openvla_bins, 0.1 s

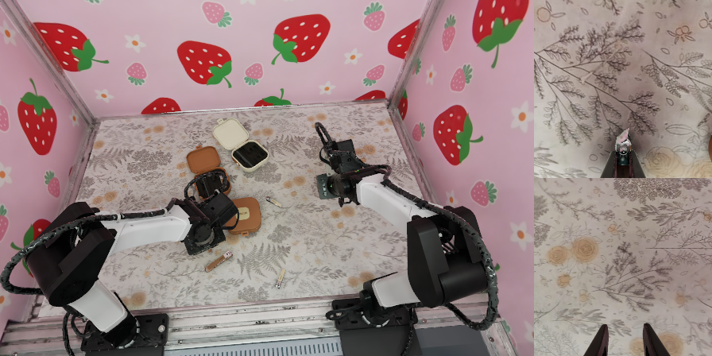R 179 21 894, -7 5 100, 99 -15 8, 29. L -174 179 887, -10 32 94, 90 -36 22, 10. Camera 849, -2 -56 -83

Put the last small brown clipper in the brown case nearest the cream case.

128 128 128 128 128 128 83 127 124 123 127 127 130 2
